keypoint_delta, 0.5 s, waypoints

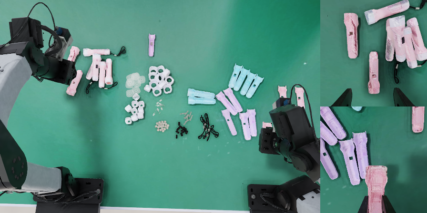R 309 745 141, 3 94 35, 100 0 -9, 18. L -293 722 337, 10 95 30, 96 -1 -29, 55. Camera 819, -1 95 30, 100 1 0

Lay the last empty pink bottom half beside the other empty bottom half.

R572508517507500497479500503 L501500500503500499493500500
